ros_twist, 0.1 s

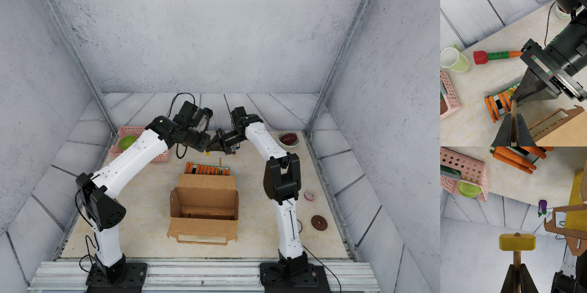R 422 -8 221, -12 88 -45, -95 -24 -22, 7. L 400 7 294, 57 -30 -76, -53 -85 -6, 6. Camera -145 -56 875, 66 0 -75, 0 -100 1

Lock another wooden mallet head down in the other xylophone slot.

right_twist: {linear: {x: 0.000, y: 0.000, z: 0.000}, angular: {x: 0.00, y: 0.00, z: 0.00}}
right_gripper: {position: 0.004}
left_twist: {linear: {x: 0.008, y: 0.001, z: 0.010}, angular: {x: 0.00, y: -0.08, z: 0.01}}
left_gripper: {position: 0.000}
